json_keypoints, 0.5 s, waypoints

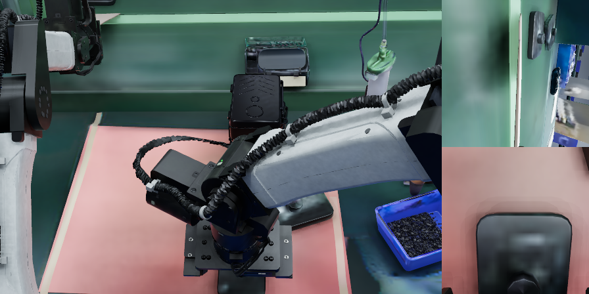R 184 19 35, 28 -1 -96, -1 -100 0, 88. L 673 314 80, 89 8 -44, 44 3 90, 3. Camera -249 1 704, 70 5 -71, 4 -100 -4
{"right": {"points": [151.1, 19.2, 149.9, 185.0, 72.3, 34.5, 183.8, -35.2, 34.7]}, "left": {"points": [565.7, 304.7, 132.9, 678.1, 314.4, 90.4, 668.1, 313.7, 69.9]}}

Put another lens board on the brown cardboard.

{"right": {"points": [154.8, 15.9, 134.9, 188.6, 69.5, 19.6, 186.7, -38.3, 19.3]}, "left": {"points": [541.5, 303.0, 150.7, 655.7, 311.6, 113.7, 648.1, 310.9, 95.3]}}
